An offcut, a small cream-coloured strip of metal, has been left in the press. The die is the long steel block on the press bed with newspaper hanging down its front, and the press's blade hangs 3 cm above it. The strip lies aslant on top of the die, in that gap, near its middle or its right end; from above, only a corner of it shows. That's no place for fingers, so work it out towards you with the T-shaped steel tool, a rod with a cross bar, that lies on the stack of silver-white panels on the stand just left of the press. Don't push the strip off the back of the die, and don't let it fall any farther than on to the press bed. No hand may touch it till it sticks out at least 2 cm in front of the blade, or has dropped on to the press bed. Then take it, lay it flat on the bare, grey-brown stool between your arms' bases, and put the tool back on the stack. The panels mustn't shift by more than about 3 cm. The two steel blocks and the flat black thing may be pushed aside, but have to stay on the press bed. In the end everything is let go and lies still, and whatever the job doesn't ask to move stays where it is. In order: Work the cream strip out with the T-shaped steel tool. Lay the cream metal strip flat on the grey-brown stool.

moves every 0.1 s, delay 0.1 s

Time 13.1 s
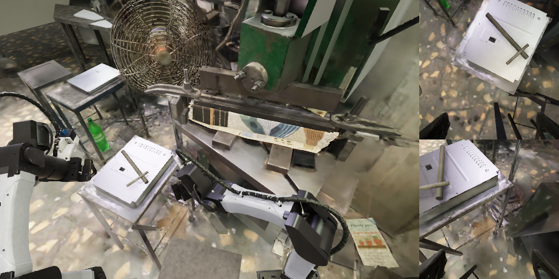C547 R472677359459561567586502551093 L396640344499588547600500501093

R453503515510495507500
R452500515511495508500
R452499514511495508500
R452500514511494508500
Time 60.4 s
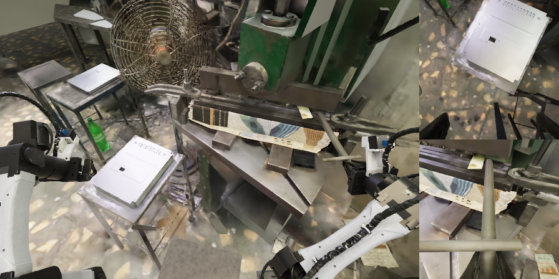C547 R591620336495542590600497506018 L396640344499588547600500501093

R484508486501511504490
R484507486501512503490
R486506485501513502490
R489506485501513501490
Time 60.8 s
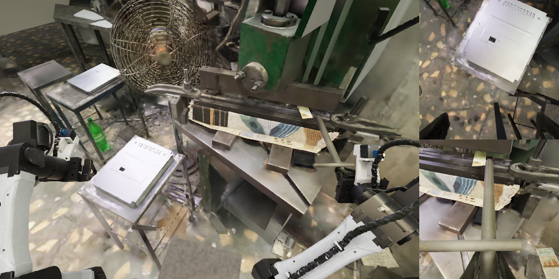C547 R583621331503540591600499497018 L396640344499588547600500501093

R484509487498508500490
R479514489495502498490
R474517492494495499490
R469520494494491500490
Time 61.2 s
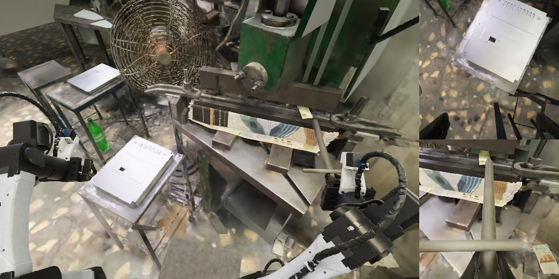C547 R574621326508539592600496493018 L396640344499588547600500501093

R469521498496487502490
R469521501497484502490
R475517507499484502490
R478514514501483501490
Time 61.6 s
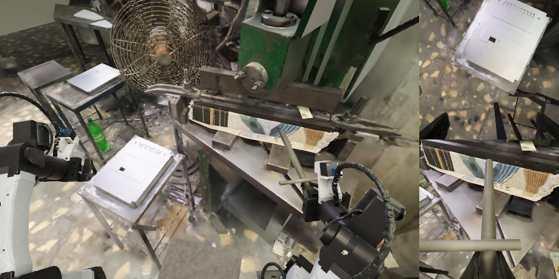C547 R557629324482544588598501520018 L396640344499588547600500501093

R480510521503485501490
R482507526505487500490
R481504530507489499490
R481501533509491499490
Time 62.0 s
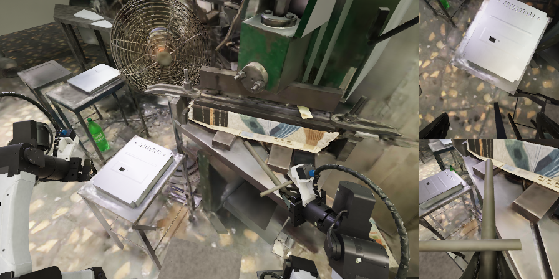C547 R546636325458547577589508544018 L396640344499588547600500501093

R480500536510493498490
R477499538511493499490
R475499539511494499490
R474498539512496499490
